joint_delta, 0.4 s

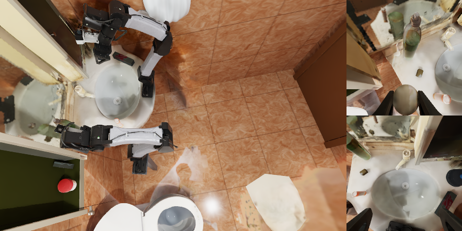R joints 12 60 98 -90 0 0, 192 -183 348, 58 14 -81, 22 -97 -1, 92. L joints 7 50 65 -64 21 16, 229 201 265, 65 -27 -71, -32 -95 7, 34. Camera -188 382 1058, 2 -35 -94, -100 -4 0

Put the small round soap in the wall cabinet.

R500500500500500500499 L809462468544558587495
